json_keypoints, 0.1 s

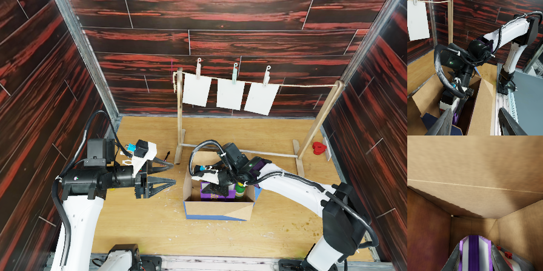R 246 59 153, 1 69 -73, 100 -2 -1, 32. L 179 153 371, 19 -96 -20, -96 -23 18, 56. Camera -101 53 893, 63 2 -78, 3 -100 0
{"right": {"points": [245.3, -23.1, 240.6, 219.9, 59.9, 153.7, 272.0, 58.8, 153.1]}, "left": {"points": [156.2, 268.3, 394.9, 143.3, 144.3, 377.5, 215.5, 161.8, 363.6]}}

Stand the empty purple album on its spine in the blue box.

{"right": {"points": [245.1, -24.0, 244.0, 225.5, 59.5, 157.5, 267.0, 58.8, 157.3]}, "left": {"points": [156.1, 268.3, 394.9, 142.8, 144.2, 377.6, 216.0, 162.0, 363.5]}}
